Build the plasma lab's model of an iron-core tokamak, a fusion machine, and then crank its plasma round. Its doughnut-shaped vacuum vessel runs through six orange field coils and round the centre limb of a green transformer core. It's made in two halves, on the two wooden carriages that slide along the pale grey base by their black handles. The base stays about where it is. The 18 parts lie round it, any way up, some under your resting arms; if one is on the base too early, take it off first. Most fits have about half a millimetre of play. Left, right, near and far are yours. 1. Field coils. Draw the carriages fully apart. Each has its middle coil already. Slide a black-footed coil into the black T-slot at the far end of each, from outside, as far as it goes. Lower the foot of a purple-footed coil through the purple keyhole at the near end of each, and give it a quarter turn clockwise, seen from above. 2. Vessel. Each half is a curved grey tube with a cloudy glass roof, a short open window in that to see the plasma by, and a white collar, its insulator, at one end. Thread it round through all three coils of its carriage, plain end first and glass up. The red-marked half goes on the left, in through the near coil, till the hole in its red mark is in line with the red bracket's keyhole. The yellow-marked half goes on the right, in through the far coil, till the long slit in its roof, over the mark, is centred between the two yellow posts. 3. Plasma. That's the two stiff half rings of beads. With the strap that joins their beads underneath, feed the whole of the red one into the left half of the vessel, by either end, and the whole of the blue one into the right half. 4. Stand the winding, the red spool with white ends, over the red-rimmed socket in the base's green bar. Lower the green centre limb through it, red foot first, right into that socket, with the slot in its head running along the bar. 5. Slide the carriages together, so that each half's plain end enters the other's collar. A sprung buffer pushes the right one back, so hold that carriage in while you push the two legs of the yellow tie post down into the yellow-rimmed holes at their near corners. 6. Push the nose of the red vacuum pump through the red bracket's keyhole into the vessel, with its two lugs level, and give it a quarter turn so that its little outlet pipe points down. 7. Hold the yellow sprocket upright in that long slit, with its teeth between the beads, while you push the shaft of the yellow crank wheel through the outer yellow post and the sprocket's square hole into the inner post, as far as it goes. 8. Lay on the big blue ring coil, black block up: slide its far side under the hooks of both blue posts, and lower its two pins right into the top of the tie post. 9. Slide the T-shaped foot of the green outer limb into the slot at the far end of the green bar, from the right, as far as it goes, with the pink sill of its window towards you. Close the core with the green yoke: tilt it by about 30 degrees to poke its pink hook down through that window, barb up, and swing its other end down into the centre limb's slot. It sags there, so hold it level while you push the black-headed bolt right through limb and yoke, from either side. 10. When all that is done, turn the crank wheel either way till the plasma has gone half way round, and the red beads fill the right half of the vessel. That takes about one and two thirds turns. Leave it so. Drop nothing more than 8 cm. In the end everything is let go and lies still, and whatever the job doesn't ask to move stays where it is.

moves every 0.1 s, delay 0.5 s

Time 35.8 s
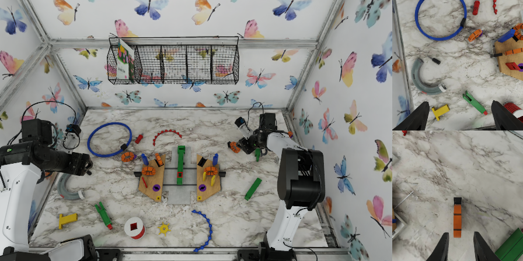C551 R551702395460579547577501564033 L400663345505589545599503484079

L501503501
hold
hold
hold
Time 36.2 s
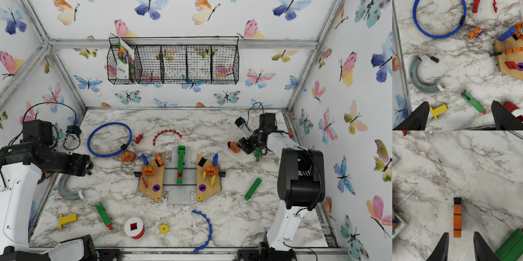C551 R551702395460579547577501564033 L401665345506590543599501484079

R498503502
R495507504
R492512508
R490516510499501499500
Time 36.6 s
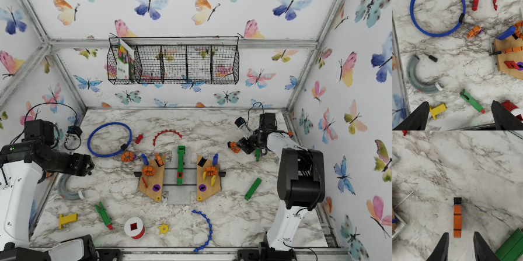C551 R551702395460579547577501564033 L401666345507591542599500485079

R491515511
R495507510
R498503512502502499500
R500501513502503499500
R499503514502502499500
R498504513
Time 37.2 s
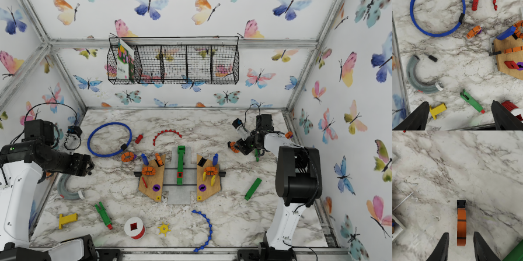C551 R548707396459579545576502565033 L401666345507591542599500485079

R498502511502502499500
R499501511502502499500
R499501512502502498500
R500501511502502498500
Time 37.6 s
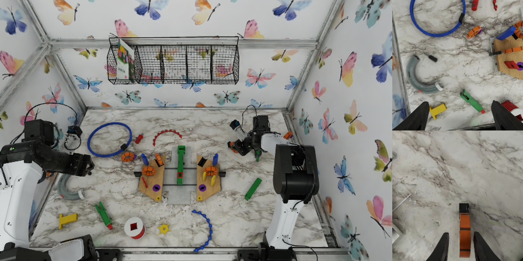C551 R547709397459580544576503565033 L401666345507591542599500485079

R501499509502502498500
R501497508502502499500
R502497507502503499500
R502497507502502499500
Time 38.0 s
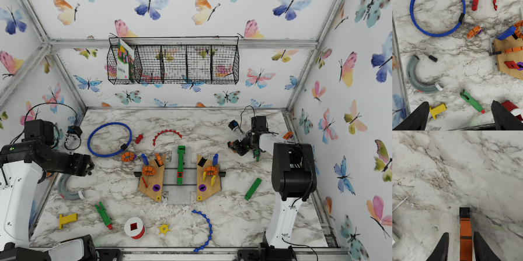C551 R545711398459580544576503565033 L401666345507591542599500485079

R502497507
R501498505
R501498504
R500500502
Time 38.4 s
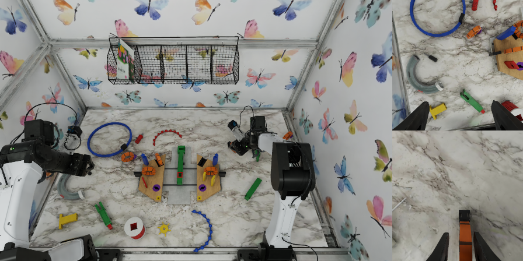C551 R545712399459580544576503565033 L401666345507591542599500485079

hold
hold
hold
R500500500500500500466
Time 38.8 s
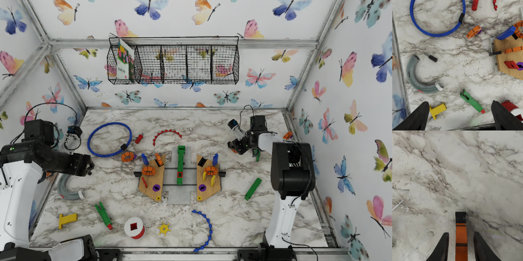C551 R545711400460579546576501564033 L401666345507591542599500485079

R500499500500500500466
R500499500500500500486
R500499500500500500489
R500499500500500500489
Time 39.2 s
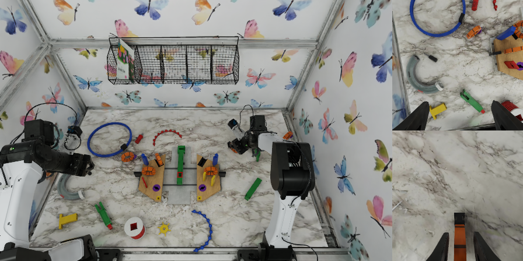C551 R546712401461579546577501564033 L401666345507591542599500485079

R500500500500500500489
hold
hold
hold
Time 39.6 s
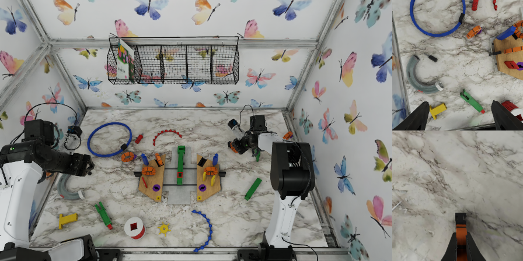C551 R546711401461579546577501564012 L401666345507591542599500485079

hold
R500498500
R500496500
R500490500
R500486499
R497481498499498498490
R495476497500496496490
R490474496501491491490
R487475494502487486490
R485476493503483482490
R485477492504482480490
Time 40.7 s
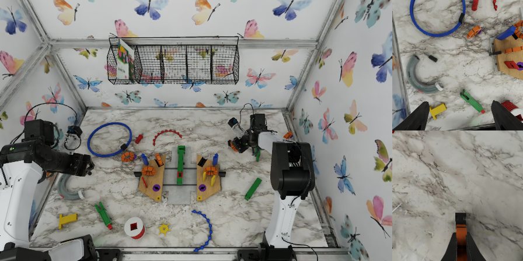C551 R546710402461579546577501564012 L401666345507591542599500485079

R487478490504481480490
R488480489503480479490
R490478488503480479490
R490478488503479479490
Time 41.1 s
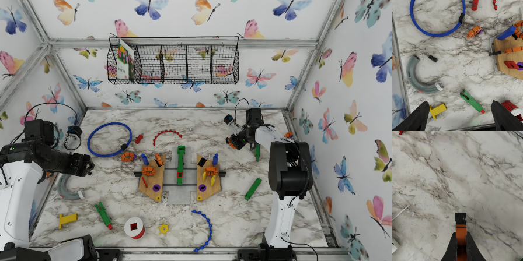C551 R541705403464583543570493571012 L401666345507591542599500485079

R491480486502479479490
R492481485502479478490
R492481484501479478490
R493482483501479478490
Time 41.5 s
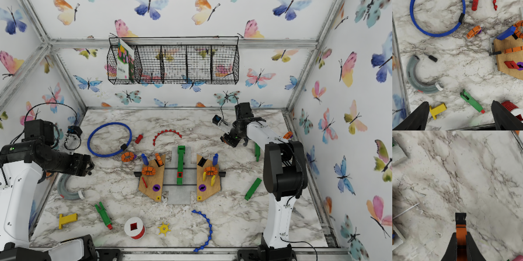C551 R535700402470587540555481581012 L401666345507591542599500485079

R494482483500478478490
R495484482500478478490
R497484482499478478490
R497486481498479478490
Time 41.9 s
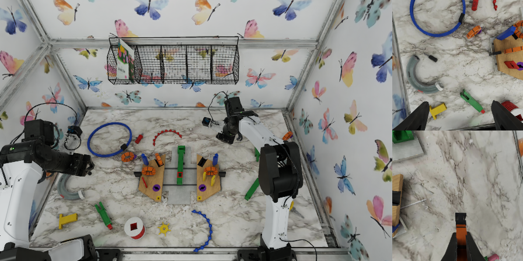C551 R529694400480590538530469590012 L401666345507591542599500485079

R498486480498479478490
R498487480498478478490
R499489478497478477490
R500488479497478477490
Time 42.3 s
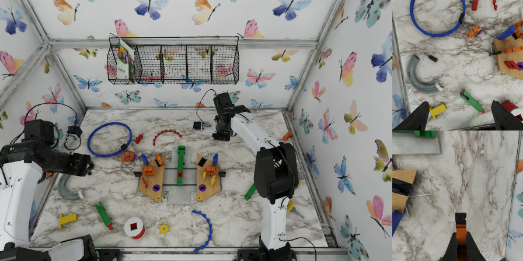C551 R523687398489592538504462593012 L401666345507591542599500485079

R500491480497478477490
R500495480496478476490
R500509482496479476490
R499519485496479476490
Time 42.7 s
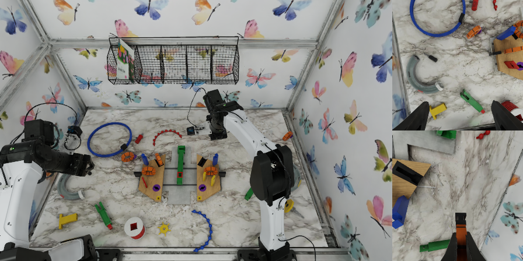C551 R520681395496592538481462590012 L401666345507591542599500485079

R499531486496479476490
R499540487496478476490
R499544488497478476490
R498541490498478477490
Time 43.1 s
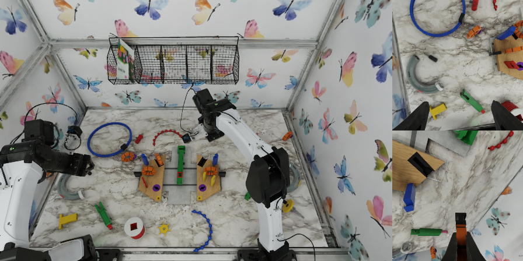C551 R515676390505592539453468582012 L401666345507591542599500485079

R501527495500484483490
R502522496500486484490
R504520495501487485490
R505520494500489486490
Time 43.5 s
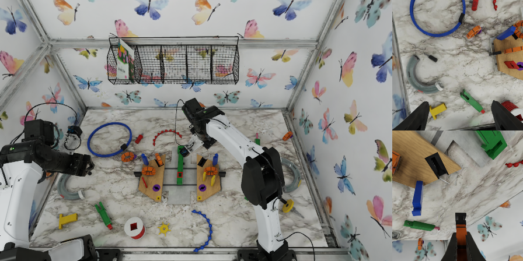C551 R511686386515591538432481571012 L401666345507591542599500485079

R506522492498491488490
R506518495499493490490
R508515496499495491490
R509515496498496492490
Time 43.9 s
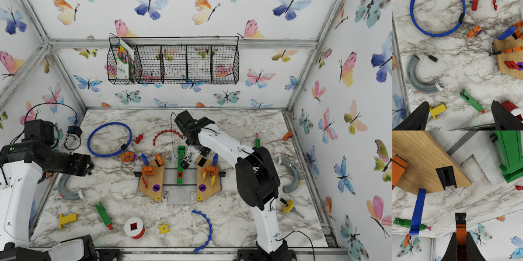C551 R509692384519589541421489560012 L401666345507591542599500485079

R509515496498497493490
R510516495498498494490
R510516495497498494490
R510516495497498494490
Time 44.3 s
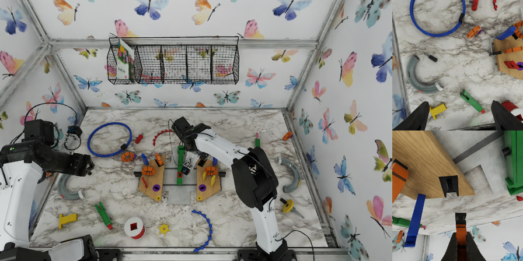C551 R508697383522587544416494553012 L401666345507591542599500485079

R509515495497498494490
R510514494497499494490
R511511494497499494490
R511510494497499494490
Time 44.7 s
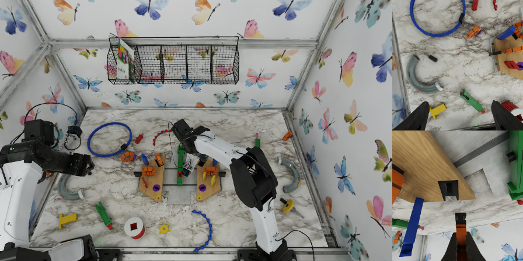C551 R507699383522587545415495552012 L401666345507591542599500485079

R511509494497499494490
R511508494497499494490
R511509493497499494490
R510507494497499494490
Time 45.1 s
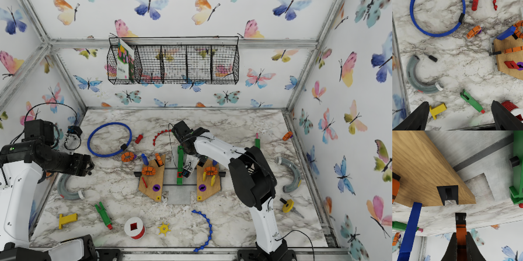C551 R507701384522587545415495552012 L401666345507591542599500485079

R507504496498499496490
R504501498
R503501498
R503500499
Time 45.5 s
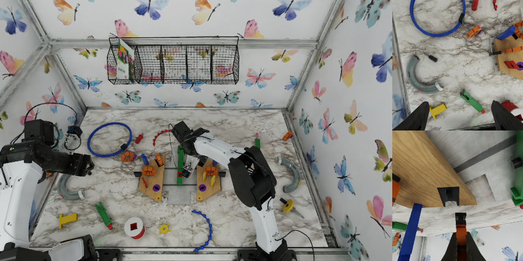C551 R508702383523587544415496552012 L401666345507591542599500485079

hold
hold
hold
R500501500500501498490
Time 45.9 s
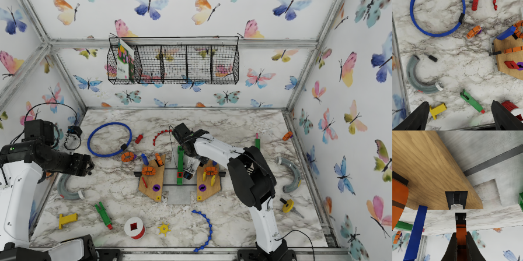C551 R509703383525586544414500551012 L401666345507591542599500485079

R501503499500502497490
R501505500500502497490
R499505501
R497502502
R496499502
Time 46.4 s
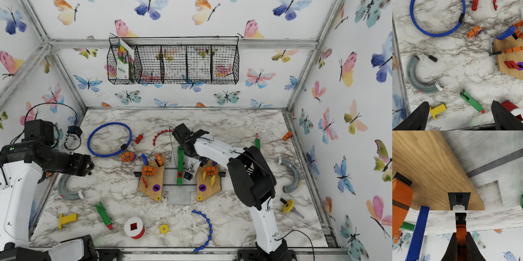C551 R510703382526586543414501551012 L401666345507591542599500485079

R496499502
R496499502
R496499502
R496498502
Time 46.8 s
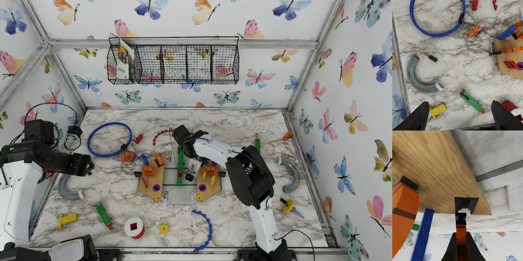C551 R511705382529586542414505551012 L401666345507591542599500485079

R496498502
R497498502
hold
hold
hold
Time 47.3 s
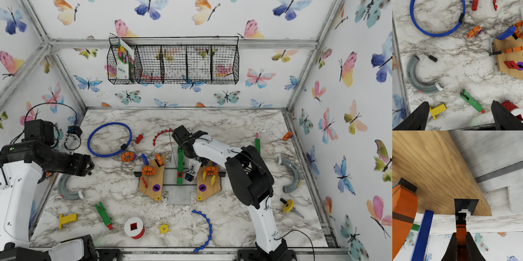C551 R511706382530586542415504552012 L401666345507591542599500485079

hold
R500501500
R499502500
R499503500
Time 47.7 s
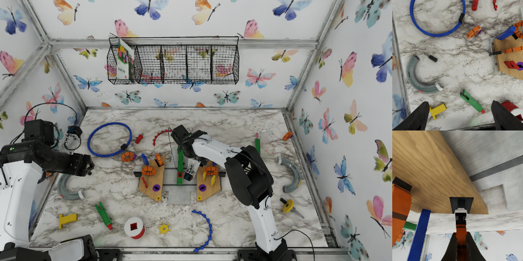C551 R510705382529586542415503552012 L401666345507591542599500485079

R499504500
R499504500
R500504500
R500504500
R500503499
R501504499
R501504499
R501504498
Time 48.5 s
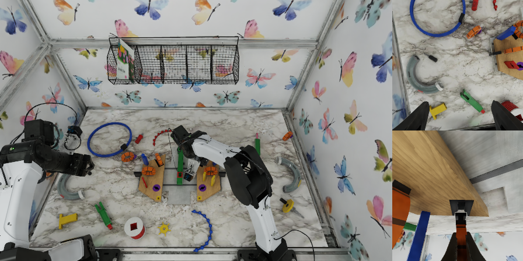C551 R510706382529586542415504552012 L401666345507591542599500485079

R501504498
R501503498
R500502499
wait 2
R501503499
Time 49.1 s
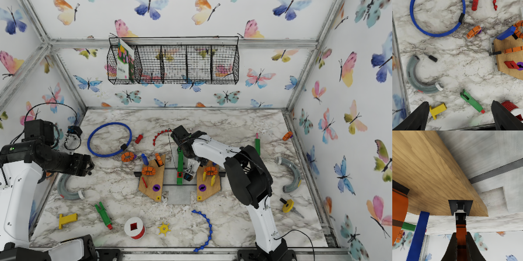C551 R510706382529586543415503552012 L401666345507591542599500485079

R501505499
R500505499
R500504500
R499502500
R499501499
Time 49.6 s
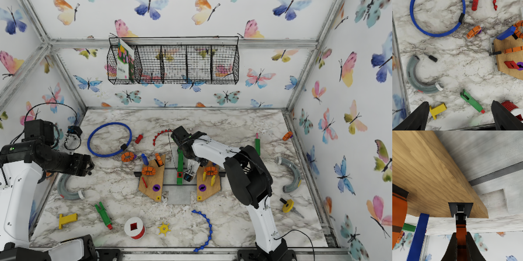C551 R510707382529586543415503552012 L401666345507591542599500485079

R498500498
R498500497
R499500498
hold
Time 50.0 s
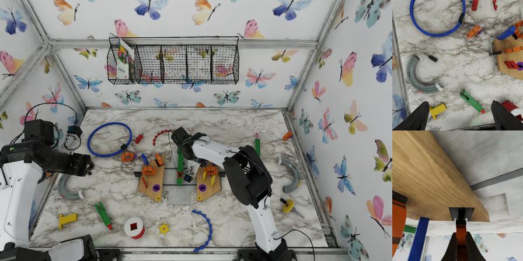C551 R510708382529586543415503552012 L401666345507591542599500485079

hold
hold
R499500498
R498500496
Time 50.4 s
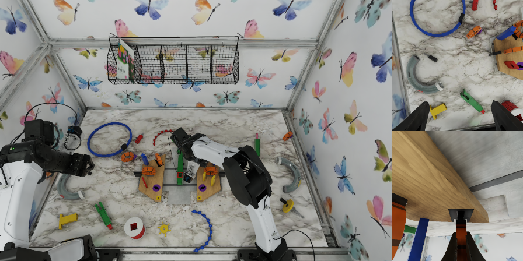C551 R509708382529586543415503552012 L401666345507591542599500485079

R498500495
R497500495
R497500494
R497500493
R497500494
R497500495
R498500495
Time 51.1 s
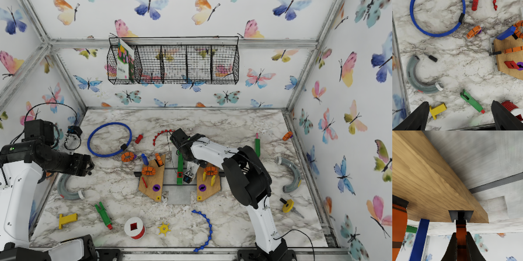C551 R509708381530585543415503552012 L401666345507591542599500485079

R498500495
R498500495
R498500496
R499500496
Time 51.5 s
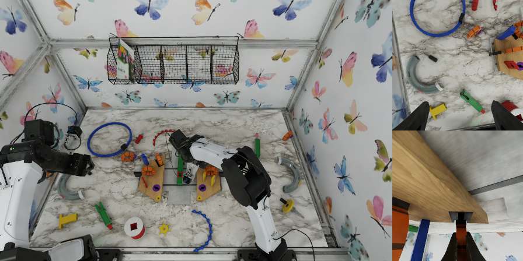C551 R509708381531584544415504553012 L401666345507591542599500485079

R499500496
R499500496
R499500497
R499500498
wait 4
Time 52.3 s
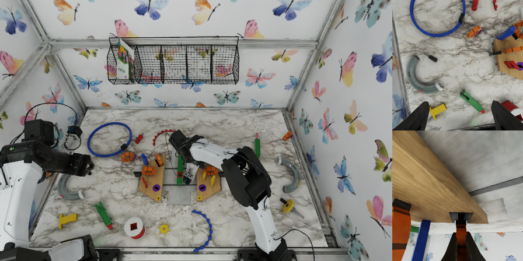C551 R509708380530585544415503553012 L401666345507591542599500485079

hold
R500500500501499500490
R499500499502499499490
R499500499501499500490
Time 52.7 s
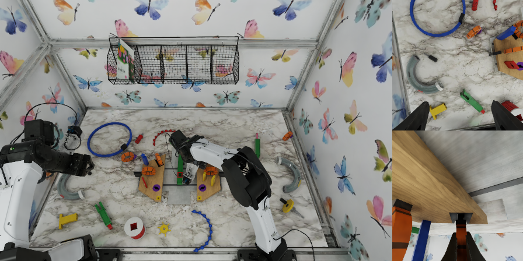C551 R508708380530585543415503552012 L401666345507591542599500485079

R499500499499500500490
R500499500498500501490
R500499500497500502490
R499499499499500501490
R498500498501500500490
R498500497502500499490
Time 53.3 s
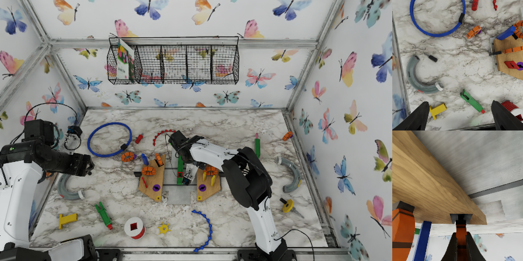C551 R508708379529585543415503552012 L401666345507591542599500485079

R498500496503500498490
R498500496502500499490
R499500498500501500490
R500499500499501501490
